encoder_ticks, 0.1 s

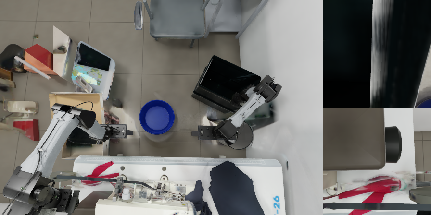R joints -13 76 98 -83 -5 -11, 272 -361 1032, 48 -2 -88, -2 -100 2, 92. L joints 136 171 81 0 -2 70, -247 544 399, -2 -2 -100, 91 -41 -1, 17. Camera 18 -6 1705, -16 0 -99, -2 100 0
1896,2915,3160,1099,1991,1918,92,3591,3990,2967,2044,2026,2841,17

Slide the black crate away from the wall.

1896,2915,3160,1099,1991,1918,92,3585,3995,2968,2045,2046,2846,0
